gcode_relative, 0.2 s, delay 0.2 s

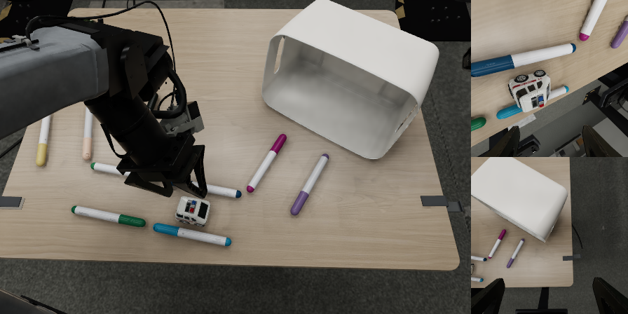R 278 -277 314, 47 1 -88, -2 -100 -2, 92. L 221 82 91, -32 -38 -87, -16 -88 44, 63. Camera 45 -12 567, 44 3 -90, 3 -100 -2

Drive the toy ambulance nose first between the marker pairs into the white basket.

T2 G91 G1 X-1.3 Y6.1 Z-8.3 A-12.1 B-14.0 C-11.1 S64.3
